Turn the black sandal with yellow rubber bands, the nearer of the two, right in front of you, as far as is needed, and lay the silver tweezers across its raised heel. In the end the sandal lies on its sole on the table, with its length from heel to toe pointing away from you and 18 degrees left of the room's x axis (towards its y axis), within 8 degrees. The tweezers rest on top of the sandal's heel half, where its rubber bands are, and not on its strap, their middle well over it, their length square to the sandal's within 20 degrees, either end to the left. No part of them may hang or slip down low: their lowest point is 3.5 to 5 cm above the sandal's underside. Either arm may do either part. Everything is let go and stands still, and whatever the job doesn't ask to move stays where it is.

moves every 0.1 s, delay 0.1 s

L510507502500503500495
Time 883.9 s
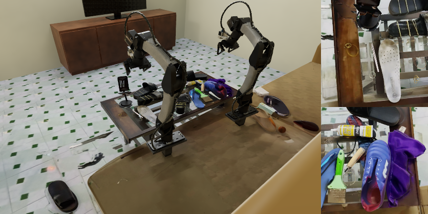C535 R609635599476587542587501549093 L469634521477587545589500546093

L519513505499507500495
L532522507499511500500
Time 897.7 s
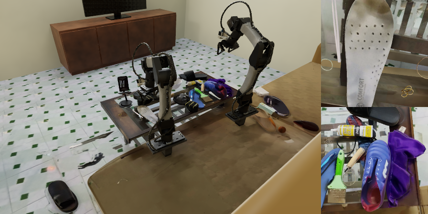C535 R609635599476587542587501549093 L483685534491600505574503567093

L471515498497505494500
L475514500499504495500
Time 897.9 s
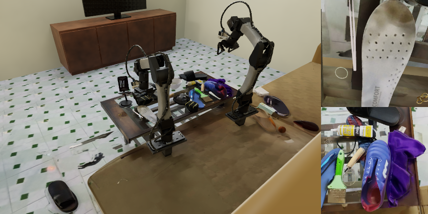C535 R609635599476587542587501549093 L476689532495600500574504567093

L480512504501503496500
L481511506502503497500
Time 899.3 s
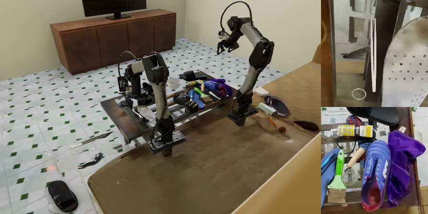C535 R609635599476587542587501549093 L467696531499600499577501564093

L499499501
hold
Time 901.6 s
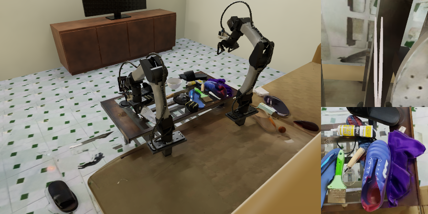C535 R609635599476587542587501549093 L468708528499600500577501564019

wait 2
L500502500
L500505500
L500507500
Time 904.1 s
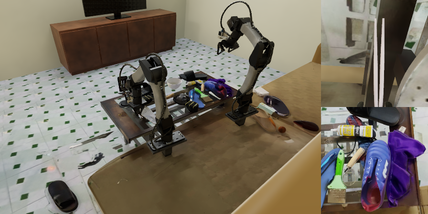C535 R609635599476587542587501549093 L468712528499600500577501564013

L501501499499500499494
L501501499499499499495
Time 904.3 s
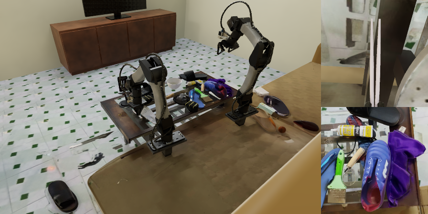C535 R609635599476587542587501549093 L468712528499600500577501564007

L501501498499499499494
L501501498
L501501498
L501501498
L501501498
L501501498
L501501498
L501501498
L501501498
L501501498
L501501498
L501501498
L501501498
L501501498
L501492498
L501484498
L500470499499502500494
L500457500499505500494
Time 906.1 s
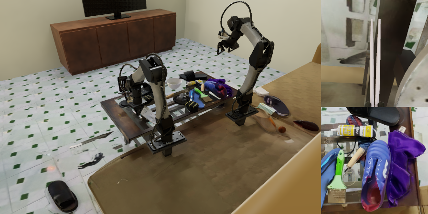C535 R609635599476587542587501549093 L468711528500600500577501564007

L506441504501515501494
L514429505503524501494
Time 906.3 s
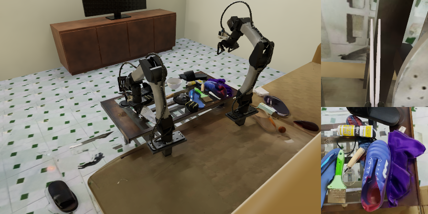C535 R609635599476587542587501549093 L468708528501600498579501562007

L534431504503532501494
L552440505502537501494
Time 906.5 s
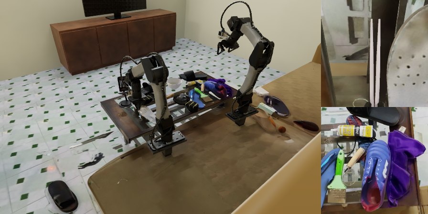C535 R609635599476587542587501549093 L469699529500600499585501553007

L566459503500539500494
L569472503500538500494
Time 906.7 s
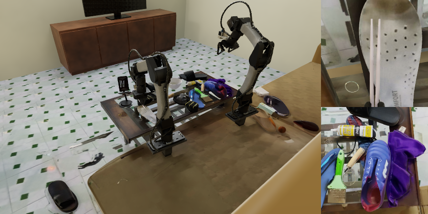C535 R609635599476587542587501549093 L478692531500600500594500535007

L567480503501536500494
L567484502501535501494
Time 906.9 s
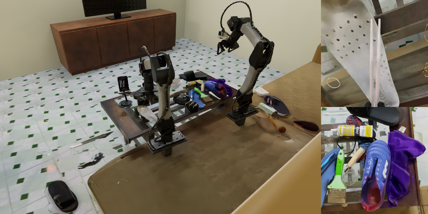C535 R609635599476587542587501549093 L489690533500600499599500515007

L567485502502535500494
L566485504503535500494
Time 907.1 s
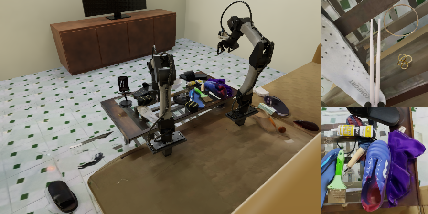C535 R609635599476587542587501549093 L501690534500600498600500495007

L565486504503534500494
L565485506503534500494
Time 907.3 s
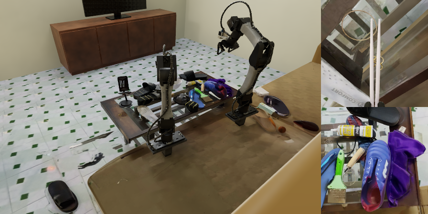C535 R609635599476587542587501549093 L512690534500600498597500475007

L562486509503533500494
L560487512503532499494
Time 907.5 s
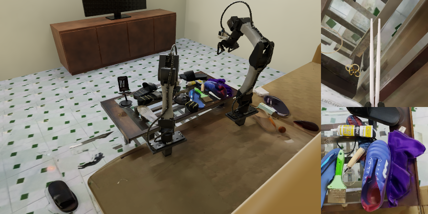C535 R609635599476587542587501549093 L523690535499600498590500457007

L552489509503528499494
L546489508503525499494
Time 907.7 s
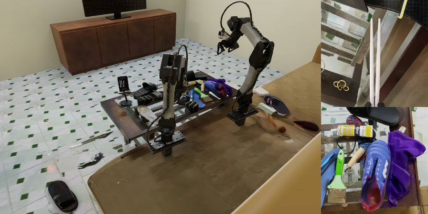C535 R609635599476587542587501549093 L533690537499600498582500443007

L538488506503521499494
L533488507503518499494
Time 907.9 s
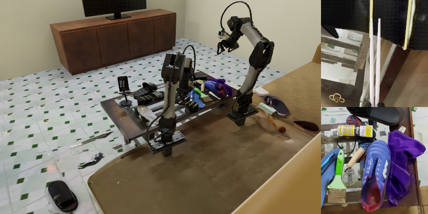C535 R609635599476587542587501549093 L540691538499600498574500432007

L527488506503514499494
L524488505502512499494
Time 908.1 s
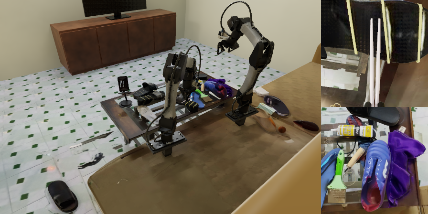C535 R609635599476587542587501549093 L545691539499600499567500426007

L520488503502508499494
L518488503502505499494
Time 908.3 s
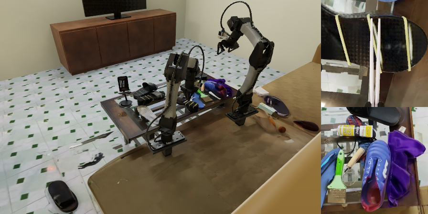C535 R609635599476587542587501549093 L548692539499600498563499423007

L512487501502502499494
L508486502503501499494
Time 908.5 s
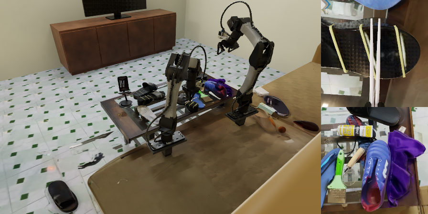C535 R609635599476587542587501549093 L550692539499600498562499421007

L505485501503500499494
L505485501503500499494
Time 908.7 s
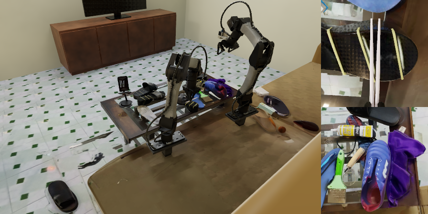C535 R609635599476587542587501549093 L551692540499600498561499421007

L505485501503500499494
L505485501503500499494
L504487501
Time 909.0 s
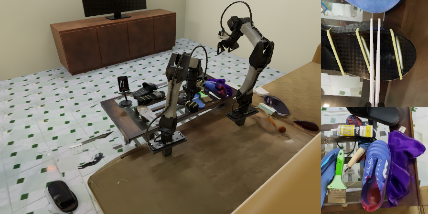C535 R609635599476587542587501549093 L551692540499600498561499421007

L502489501
L500492500
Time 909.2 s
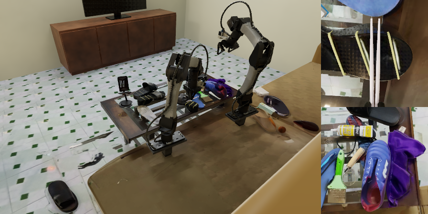C535 R609635599476587542587501549093 L552691540499600499561500420007

L500493500
L500494501
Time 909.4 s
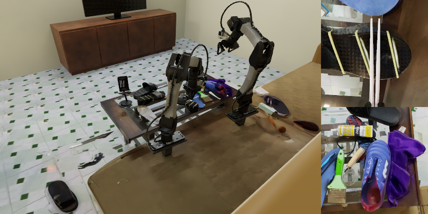C535 R609635599476587542587501549093 L552690540499600499561500421007

L500496501
hold
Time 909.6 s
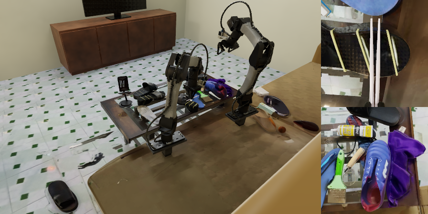C535 R609635599476587542587501549093 L552689540500600500561500421007

hold
hold
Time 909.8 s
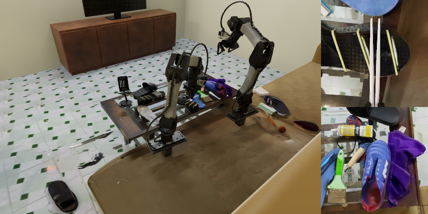C535 R609635599476587542587501549093 L552689540500600500561500421007

L503510500
L506520500
L507526500
L505531499
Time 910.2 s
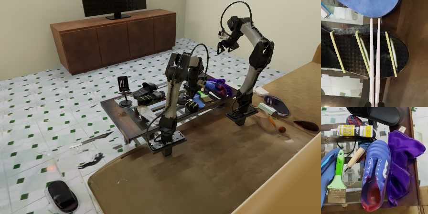C535 R609635599476587542587501549093 L553690540500600501561501421007

L503530501
L502530501
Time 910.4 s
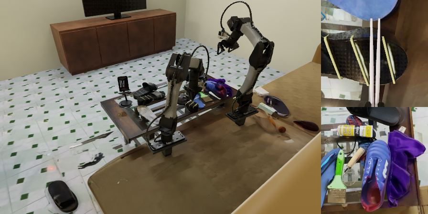C535 R609635599476587542587501549093 L554692539500600501561501421007

L501529500
L500528499497500501494
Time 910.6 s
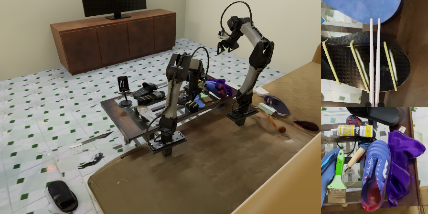C535 R609635599476587542587501549093 L554694540501600502561501421007

L500523498497501501494
L500520498497501501494
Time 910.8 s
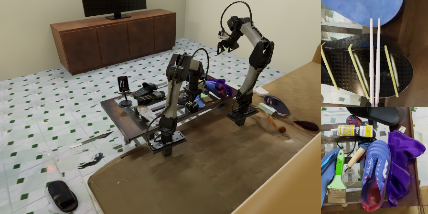C535 R609635599476587542587501549093 L554696540501600502561501421007

L499518497497501502494
L498518496497501502494
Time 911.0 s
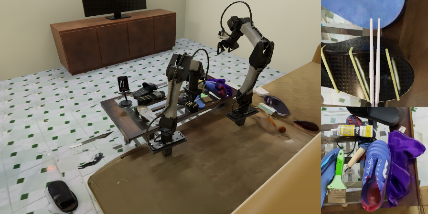C535 R609635599476587542587501549093 L554696540501600503561502421007

L498518496496501502494
L498517495496500502494
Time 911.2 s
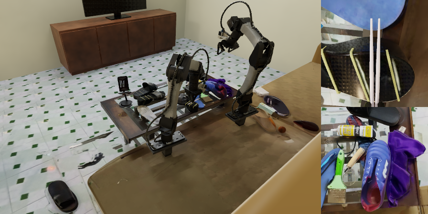C535 R609635599476587542587501549093 L554696540501600503561502421007

L498514496497501502494
L499508498
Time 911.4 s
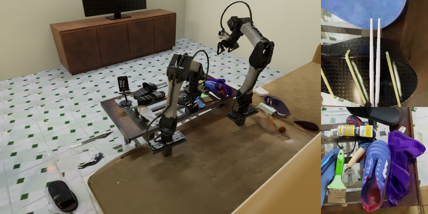C535 R609635599476587542587501549093 L554699540500600501561501421007

L500503500
hold
